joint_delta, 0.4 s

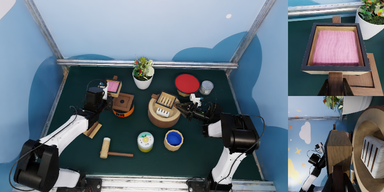R joints -3 112 35 74 -70 88, 375 -168 141, 40 92 -1, 0 -1 -100, 16. L joints -14 83 49 -1 -3 -3, 412 209 154, 80 -14 -58, -16 -99 1, 20. Camera -80 7 901, 56 1 -83, 3 -100 1

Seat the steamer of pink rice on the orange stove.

R500500500500500500484 L420472436544444461480
